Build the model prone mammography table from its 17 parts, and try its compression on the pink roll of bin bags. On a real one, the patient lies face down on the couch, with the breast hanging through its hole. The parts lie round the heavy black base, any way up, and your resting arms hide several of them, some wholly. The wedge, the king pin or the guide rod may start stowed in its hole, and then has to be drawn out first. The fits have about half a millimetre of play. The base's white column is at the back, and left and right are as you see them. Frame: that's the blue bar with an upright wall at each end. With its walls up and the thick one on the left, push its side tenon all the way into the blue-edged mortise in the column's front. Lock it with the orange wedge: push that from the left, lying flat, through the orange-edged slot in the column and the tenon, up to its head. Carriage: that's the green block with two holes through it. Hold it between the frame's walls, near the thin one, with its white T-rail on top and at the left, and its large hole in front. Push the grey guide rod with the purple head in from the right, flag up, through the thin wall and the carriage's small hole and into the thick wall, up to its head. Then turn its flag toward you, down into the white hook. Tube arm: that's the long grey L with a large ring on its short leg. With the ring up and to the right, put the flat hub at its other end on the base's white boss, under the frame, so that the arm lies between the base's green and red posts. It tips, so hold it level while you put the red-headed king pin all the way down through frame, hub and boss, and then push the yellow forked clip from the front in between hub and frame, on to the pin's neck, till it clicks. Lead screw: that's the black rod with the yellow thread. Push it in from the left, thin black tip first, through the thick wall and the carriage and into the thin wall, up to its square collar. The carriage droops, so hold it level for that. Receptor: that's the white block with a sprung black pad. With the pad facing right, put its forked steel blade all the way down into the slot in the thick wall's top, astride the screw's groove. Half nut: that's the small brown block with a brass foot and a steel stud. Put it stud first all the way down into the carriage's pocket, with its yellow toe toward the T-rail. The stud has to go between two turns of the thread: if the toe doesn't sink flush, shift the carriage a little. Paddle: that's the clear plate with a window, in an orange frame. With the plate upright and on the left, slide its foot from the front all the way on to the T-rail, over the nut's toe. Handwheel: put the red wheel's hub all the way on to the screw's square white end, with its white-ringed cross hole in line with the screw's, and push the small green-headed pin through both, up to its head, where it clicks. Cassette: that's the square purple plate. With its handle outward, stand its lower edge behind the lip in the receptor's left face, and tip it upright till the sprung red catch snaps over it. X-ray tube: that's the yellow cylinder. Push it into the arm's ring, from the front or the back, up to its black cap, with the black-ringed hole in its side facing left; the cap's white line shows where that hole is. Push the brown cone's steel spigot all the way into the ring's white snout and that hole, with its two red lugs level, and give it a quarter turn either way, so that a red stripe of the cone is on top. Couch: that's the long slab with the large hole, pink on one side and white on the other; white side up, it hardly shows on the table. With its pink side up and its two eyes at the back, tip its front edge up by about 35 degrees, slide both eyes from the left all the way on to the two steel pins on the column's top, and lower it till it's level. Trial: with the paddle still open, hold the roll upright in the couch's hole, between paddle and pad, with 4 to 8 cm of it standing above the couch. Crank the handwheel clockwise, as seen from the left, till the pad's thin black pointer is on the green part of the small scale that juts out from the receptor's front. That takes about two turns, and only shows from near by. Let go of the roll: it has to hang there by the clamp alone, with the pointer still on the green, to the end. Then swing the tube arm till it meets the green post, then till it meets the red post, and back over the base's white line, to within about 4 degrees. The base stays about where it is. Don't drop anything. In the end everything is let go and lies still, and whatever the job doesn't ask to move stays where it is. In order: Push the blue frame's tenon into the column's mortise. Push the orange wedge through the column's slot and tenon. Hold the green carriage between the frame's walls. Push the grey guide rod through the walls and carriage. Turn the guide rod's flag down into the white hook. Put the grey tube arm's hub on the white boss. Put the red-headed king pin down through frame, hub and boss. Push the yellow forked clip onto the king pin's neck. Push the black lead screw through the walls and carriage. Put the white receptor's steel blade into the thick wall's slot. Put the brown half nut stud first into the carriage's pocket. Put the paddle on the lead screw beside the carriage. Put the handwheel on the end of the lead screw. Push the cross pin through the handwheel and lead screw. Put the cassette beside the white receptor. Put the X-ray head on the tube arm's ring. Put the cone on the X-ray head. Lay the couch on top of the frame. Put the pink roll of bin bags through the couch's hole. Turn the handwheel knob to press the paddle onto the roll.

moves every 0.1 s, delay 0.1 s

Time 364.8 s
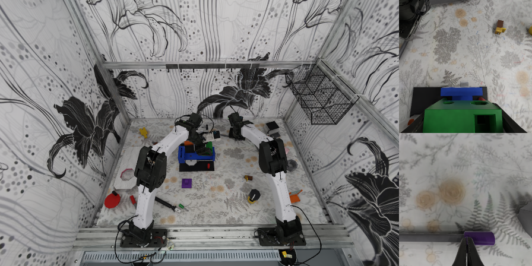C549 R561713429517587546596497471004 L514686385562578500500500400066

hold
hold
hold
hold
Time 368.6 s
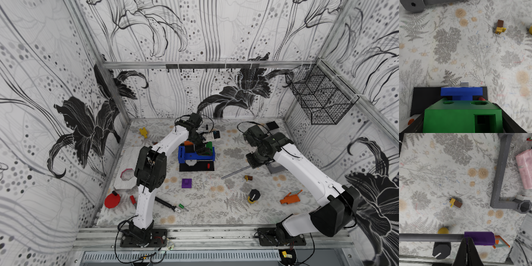C549 R565670357513594530592477531004 L514686385562578500500500400066

R469514499506493508497
R464521497506491509497
R472515496504494507497
R472515496505494508497
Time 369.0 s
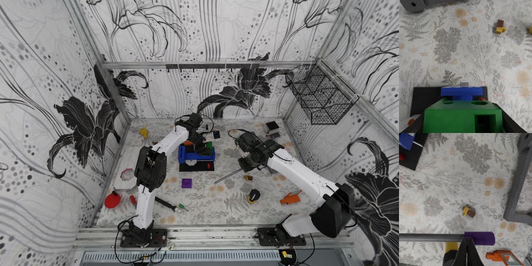C549 R555678358504594534590481540004 L514686385562578500500500400066

R469516495505494509497
R463524491504493510497
R472516492503495508497
R471516492503495509497
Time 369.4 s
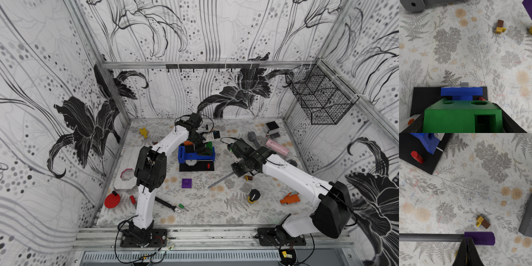C549 R546685356496593537587485547004 L514686385562578500500500400066

R470520491503495509497
R466528485502493510497
R474521488501495508497
R474522488502495509497
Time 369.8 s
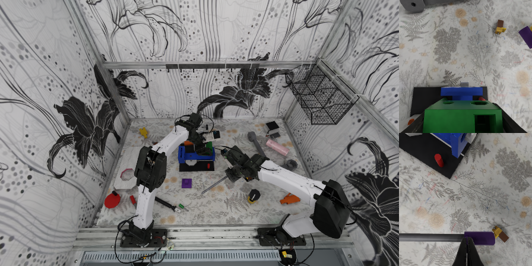C549 R538692354487591538584490553004 L514686385562578500500500400066

R474522488502495509497
R475526484501495508497
R477523486501495508497
R484512492501498507497
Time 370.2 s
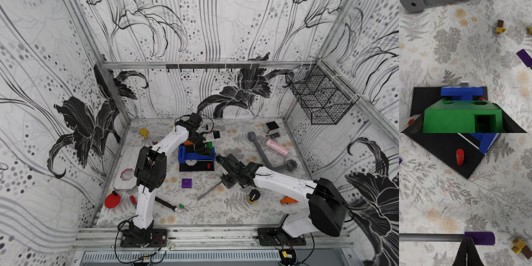C549 R531699350480590538581494558004 L514686385562578500500500400066

R489511495501499506497
R493512496501500504497
R496516493
R498516492
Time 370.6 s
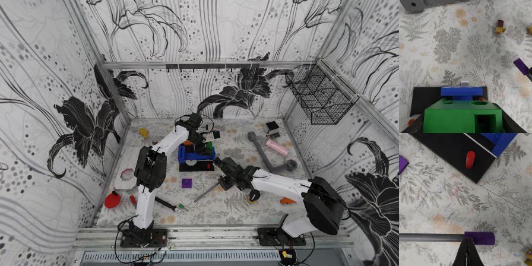C549 R528703350475589539580496560004 L514686385562578500500500400066

R498512493
R498510494
R498511494
R499512493
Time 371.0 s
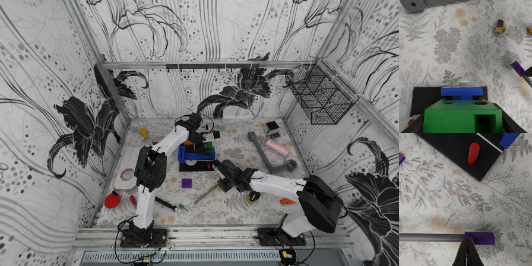C549 R527706350475589539580496560004 L514686385562578500500500400066

R500510493
R500507493
R500504493
R500503493
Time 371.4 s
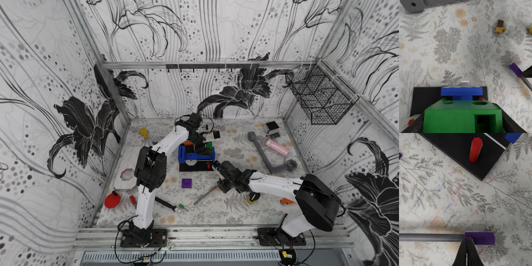C549 R527708350474588539580497560004 L514686385562578500500500400066

R501504493
R502504493
R502503494
R501500497
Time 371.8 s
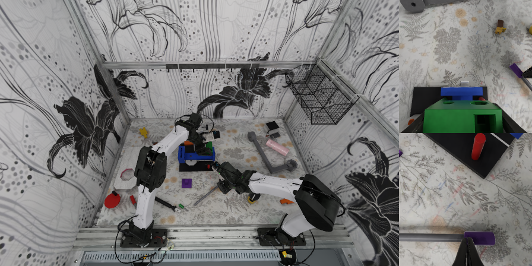C549 R527710349475589538580497560004 L514686385562578500500500400066

R500498499
R500497500
R500497500
R500496501
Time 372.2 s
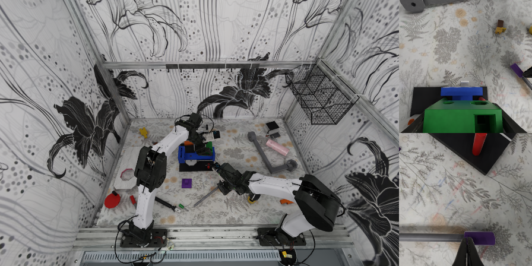C549 R527710348475589538580497559004 L514686385562578500500500400066

R499496501
R500497501
hold
hold
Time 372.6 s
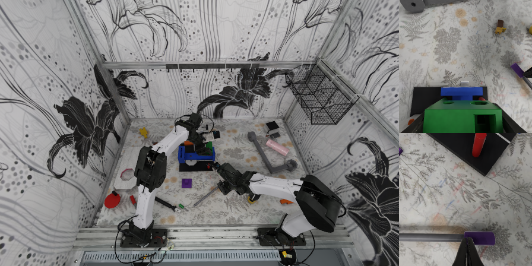C549 R527710348474589539580498559004 L514686385562578500500500400066

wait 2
R500504501
R501508502499500499497
R501512503498500499497
R501516502497500499497
R501516501497500499497
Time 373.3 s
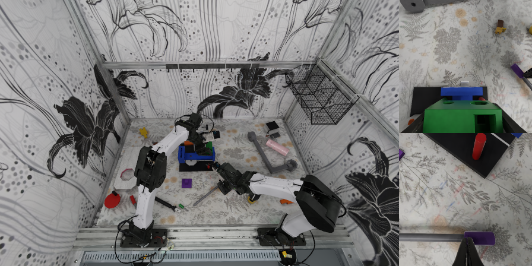C549 R527710348473588539580498559004 L514686385562578500500500400066

R501513499497500499497
R502510500497500499515
R501509500497500499515
R502509499497500499512
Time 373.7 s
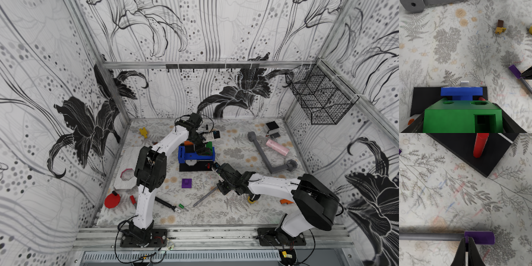C549 R526711348474588539580498560012 L514686385562578500500500400066

R502509499497500499500
R502508499
R502505499
R504492495
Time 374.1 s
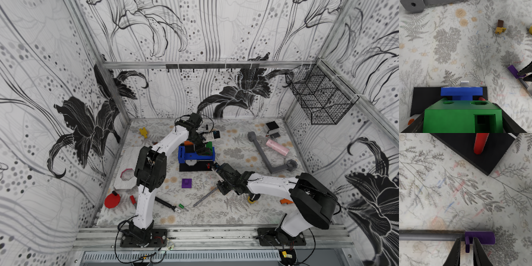C549 R527713348474589537580499559018 L514686385562578500500500400066

R506479490
R509474491495506501500
R510472494491512503500
R508478499487517503500
